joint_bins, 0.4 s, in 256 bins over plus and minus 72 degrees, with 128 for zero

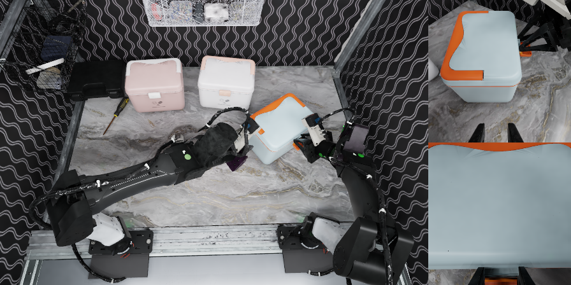R joints -18 63 36 -23 -38 -37, 298 -294 139, 67 43 -61, 54 -84 0, 31. L joints -60 88 67 -12 -3 -1, 238 -96 220, 45 -70 -55, -84 -54 -1, 24. Camera -99 17 897, 46 -2 -89, -3 -100 1

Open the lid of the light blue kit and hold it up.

129 129 139 115 130 127 72 128 128 128 128 128 128 63
